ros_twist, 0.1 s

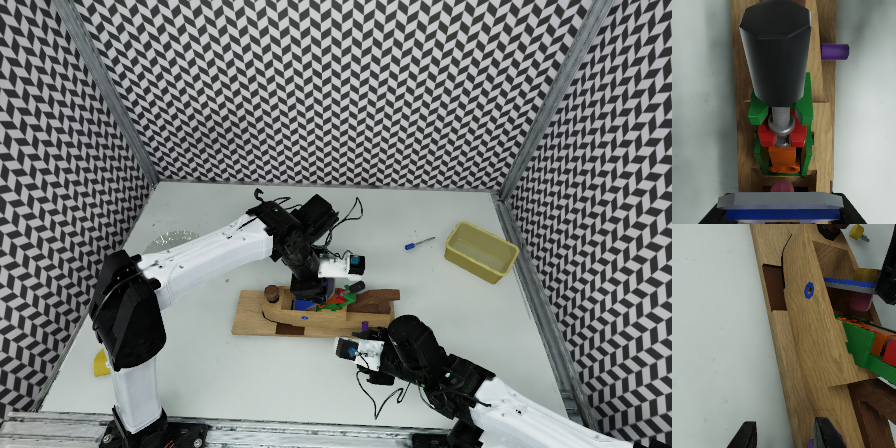R 174 -89 96, 46 66 -60, 87 -21 44, 33. L 281 -13 138, 3 -32 -95, -100 0 -3, 52. Camera -110 -51 817, 65 2 -76, 4 -100 1

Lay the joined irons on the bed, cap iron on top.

right_twist: {linear: {x: 0.000, y: 0.000, z: 0.000}, angular: {x: 0.00, y: 0.00, z: 0.00}}
right_gripper: {position: 0.034}
left_twist: {linear: {x: 0.001, y: -0.001, z: 0.003}, angular: {x: 0.00, y: 0.00, z: 0.00}}
left_gripper: {position: 0.011}
